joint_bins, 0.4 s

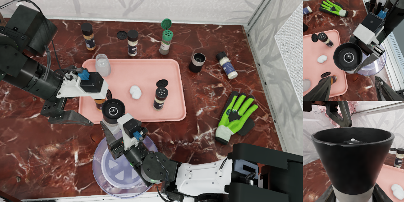R joints 72 98 25 74 37 3, 217 38 167, 82 57 2, 57 -82 -7, 51. L joints -26 86 90 -80 41 71, 213 78 258, -13 -67 -73, -98 20 -1, 70. Camera 7 -1 711, 43 -11 -89, -6 -99 10

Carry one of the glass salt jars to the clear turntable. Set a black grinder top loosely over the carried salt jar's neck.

144 123 131 110 161 134 28 153 124 97 185 149 118 191
